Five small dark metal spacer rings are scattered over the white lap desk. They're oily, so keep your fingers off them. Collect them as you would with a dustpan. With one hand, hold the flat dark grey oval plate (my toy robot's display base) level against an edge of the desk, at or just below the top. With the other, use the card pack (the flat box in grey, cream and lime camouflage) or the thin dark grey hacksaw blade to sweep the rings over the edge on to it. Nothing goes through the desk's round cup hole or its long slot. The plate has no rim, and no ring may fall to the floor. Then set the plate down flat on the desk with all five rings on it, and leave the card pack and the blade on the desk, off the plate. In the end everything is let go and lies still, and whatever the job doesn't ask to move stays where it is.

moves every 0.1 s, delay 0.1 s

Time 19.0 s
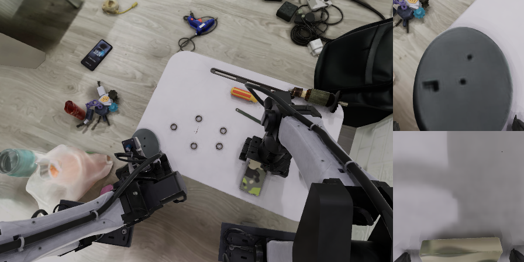C575 R530666265490596475592499461078 L449665273480574564595501530092

L501502499
L501502499
L500502498
L500502498
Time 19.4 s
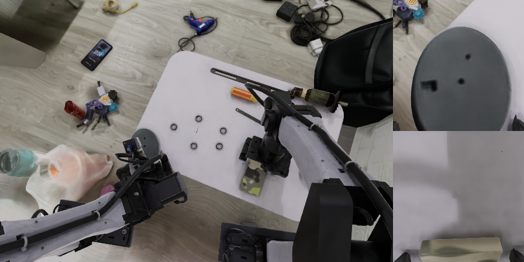C575 R530666265490596475592499461078 L450665273480574565596501529092

L501502498
L500502498
L500502498
L500502498
L500502498
L500501499
L500501499
hold
L499501503
L499500507499501500500
L498500510499503500500
L495500511499503502500
L494499507499503503500
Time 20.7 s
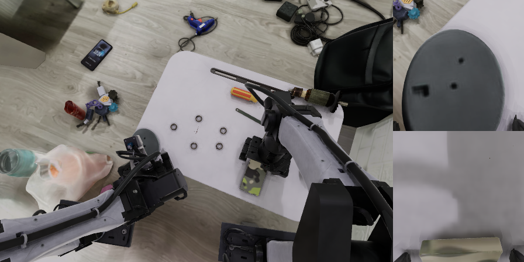C575 R530666265490596475592499460078 L451665275482574565596498528092

R500500499 L493499507499503503500
L493499508500502502500
L493499508
L493499508500502502500
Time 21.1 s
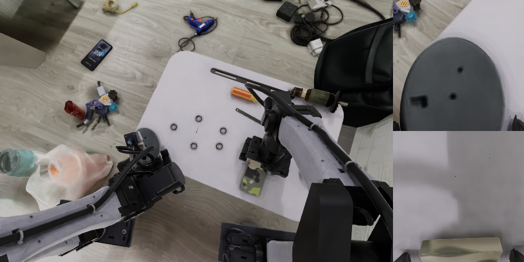C575 R530666265490596475592499460078 L450665277484574565597499526092

L493499509499502502500
L492499508499502503500
L493499505499502503500
L494499502
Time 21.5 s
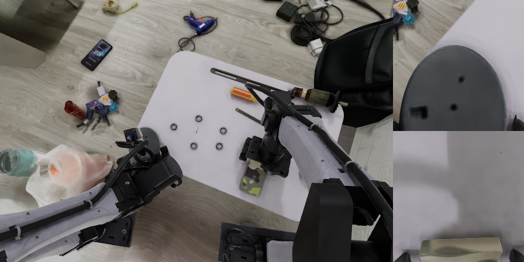C575 R530666265490596475592499460078 L450665280485575565597499524092

L494499501
L493499501
L494499501
L494499501
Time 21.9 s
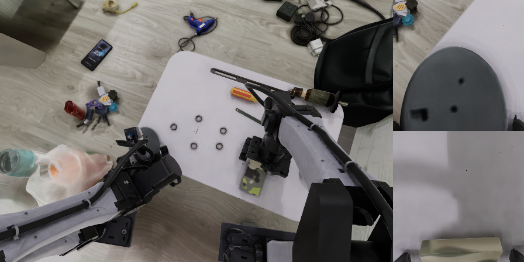C575 R530666265490596475592499460078 L450665280485575565597500523092

L495500501
L496500501
L498500500
L498500500
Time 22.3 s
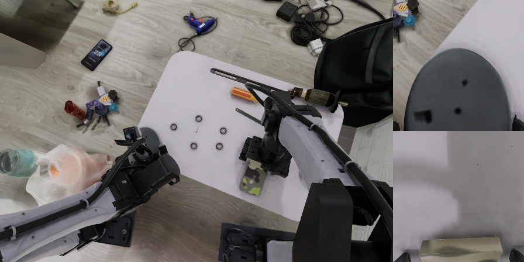C575 R530666265490596475592499460078 L449665280485575564597500523092

hold
L499499502
L499499504
L500499505
L500499506
L501499505
L502499504
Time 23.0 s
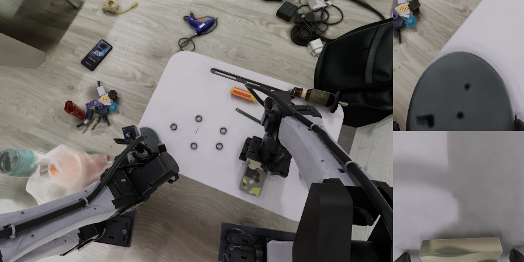C575 R530666265490596475592499460078 L448665281484575564597501523092

L502500503
L502500503
L502499503
L503500502
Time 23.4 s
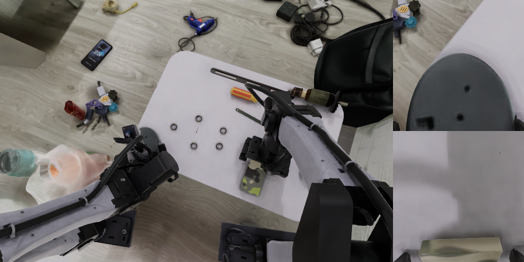C575 R530666265490596475592499460078 L448665281484575564597501523092

L503500502
L503500502
L502500501
L503500501
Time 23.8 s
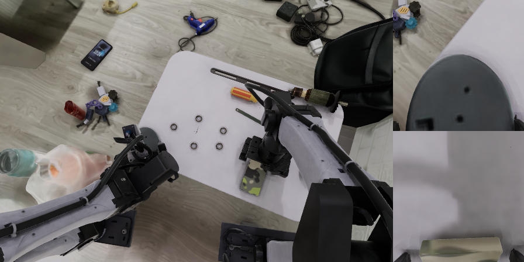C575 R530666265490596475592499460078 L448665282484575565597501523092

R500500499500500500460 L503500501500500500460
R500500499500500500460 L503500501500500500460
R500500500500500500460 L502500501500500500460
R500500500500500500460 L502500501500500499460
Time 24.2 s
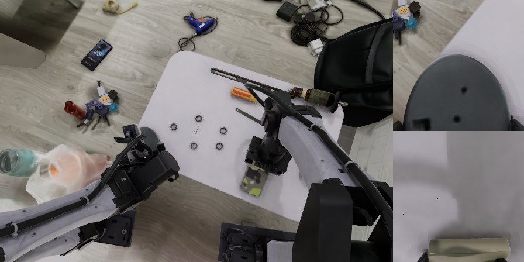C575 R530666265490596474592499460046 L448665282484574565597501523086

R500500500500500500460 L502500500500500499460
R500500500500500500460
R500491500503500499490 L502487500
R500483500506500498490 L502475499
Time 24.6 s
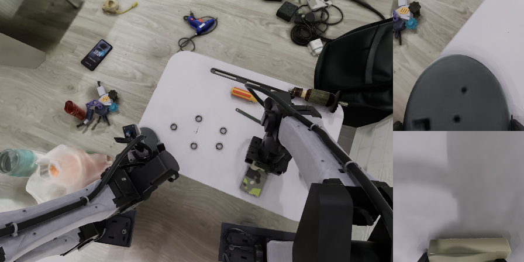C575 R530666265490596474592499460046 L448665282483575564597502523086

R501475504509501496490 L511472492501508498490
R502468511512502495490 L526472489504515493490
R503472519511506495490 L532478483505521493490
R505477529510510494490 L529486477504523495490
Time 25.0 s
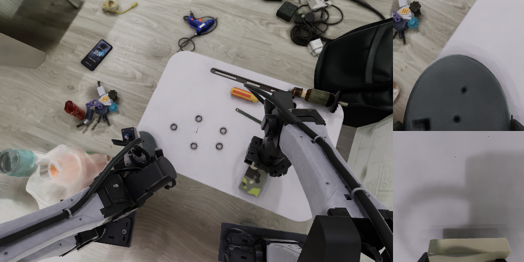C575 R529661266491598481591500459046 L449660277488576564599504514086

R507482538510513494490 L523493473503524497490
R508485542509515494490 L522495472502524498490
R508489541507515494490 L523494472502524497490
R509491541506516494490 L524494472502524497490
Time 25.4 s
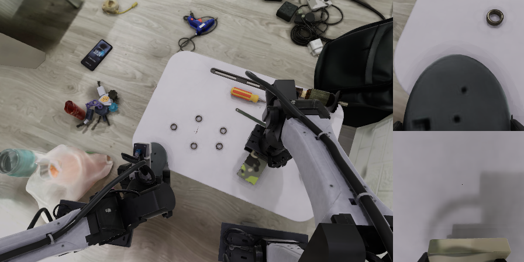C575 R530658273492599488586501449046 L455660269504576565599503490086

R509490544507516494490 L524494472502524497490
R509490545507516493490 L524494471502524496490
R509490544507516493490 L524494471502524496490
R509490544507517493490 L524494471501524496490
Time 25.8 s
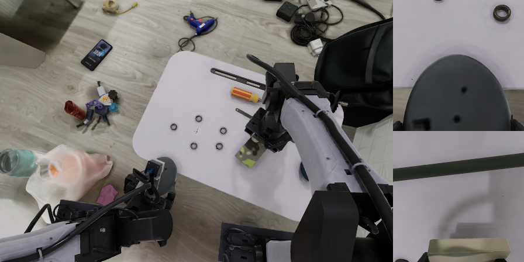C575 R531658285494600492576499435046 L462660257524576560591504459086

R509490544507517493490 L525494470501524496490
R509489544507517493490 L525494469501524496490
R509489543506516492490 L524494468501525496490
R509489542506516492490 L523494469500524496490
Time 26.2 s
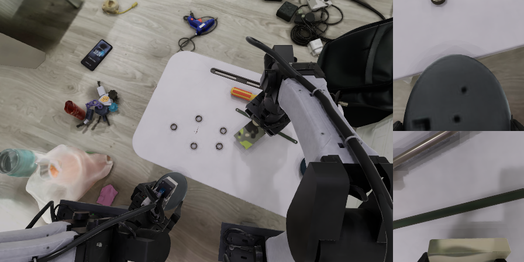C575 R532657296498600497564499424046 L468661248539576551577503436086

R508490531505512493490 L517493478500517496490
R508491526504511494490 L515500486500513496490
R508490526503511494490 L514506491500510496490
R508490528504510494490 L511510492501509498490
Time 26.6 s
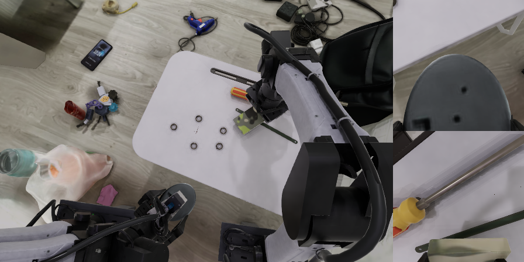C575 R533657305501600501554500416046 L473661241550576543564501423086

R507491521503507494490 L506507494501506499490
R507490518503506494490 L505503497500503498490
R507490517503506494490 L507501499500502497490
R507490518503506495490 L507501500500501497490
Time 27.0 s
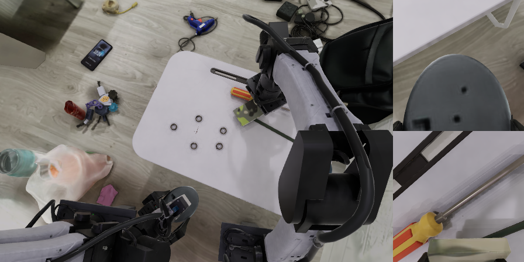C575 R533657310504600501548499412046 L474666240551576540559503419086

R507491517502505495490 L505502501
R507491517503505495490 L505501502500499497490
R507491517503505495490 L505501502500499496490
R507491516503504495490 L506500502500499496490
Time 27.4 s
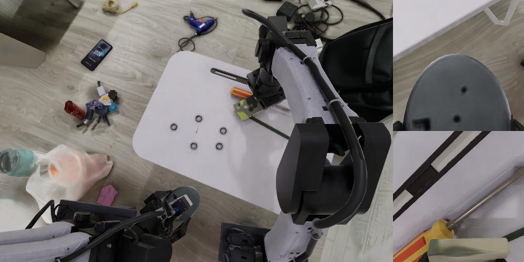C575 R534657313505600502543499410046 L474668240551577539558503418086

R506491513503503495490 L505498501500499497490
R506491509502501495490 L505496501500499497490
R506491508502501496490 L506494501500499496490
R506491508502500496490 L506494501500499496490
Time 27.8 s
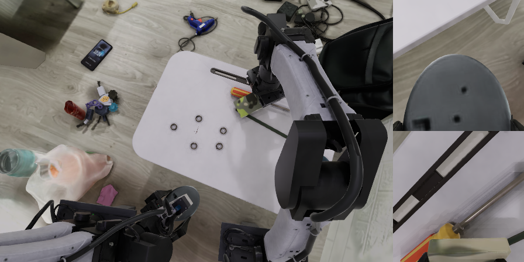C575 R534656315506600502540499409046 L474669241551577539558503418086

R506492508502500496490 L506494500500499496490
R506492508502500496490 L506494500500499496490
R505493506502500497490 L505494501500499496490
R503496503 L504495501500499497490
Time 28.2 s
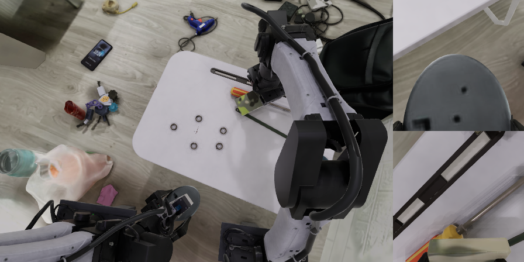C575 R535655316508600503540500408046 L475669241552576539558503418086

R502498501 L503496501
L502497501
L502497501
L502498501
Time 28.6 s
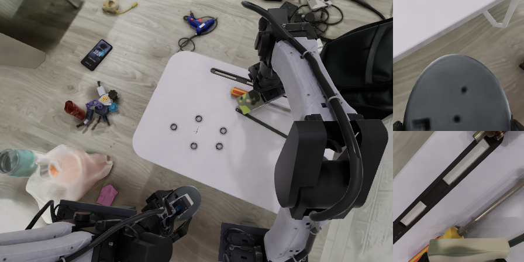C575 R536654317510599504540499408046 L475668240553576539558502418086

L501498501
hold
hold
hold
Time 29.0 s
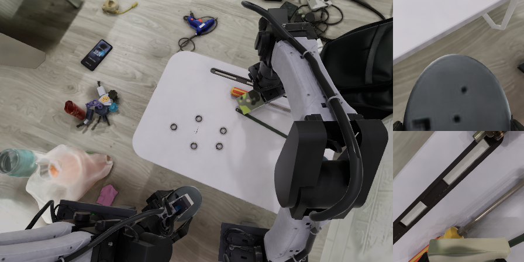C575 R536654317510599504540500408046 L476668240553575539558501418086

hold
R497503492 L502499505
R494506484500499500490 L504499509
R494506482 L504499507
R494500482 L506500504499503501490
